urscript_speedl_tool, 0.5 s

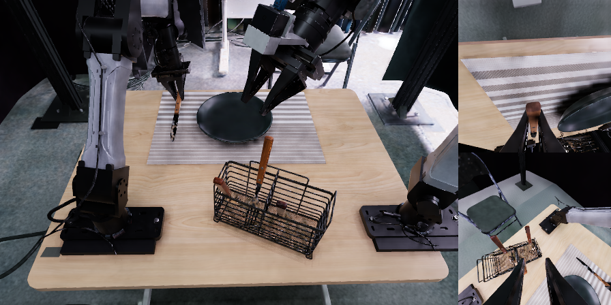R 43 264 338, -56 66 -50, -72 -9 69, 34. L -144 513 678, 14 97 -20, 99 -14 0, 15. Camera 552, 0 75 67, 100 -1 0

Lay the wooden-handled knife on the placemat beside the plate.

speedl(in_tool([0.004, -0.006, 0.081, 0.18, -0.14, -0.19]), a=5) # right
rq_move(162) # right
speedl(in_tool([0.004, -0.003, 0.020, 0.01, 0.00, -0.01]), a=5) # left
rq_move(224) # left
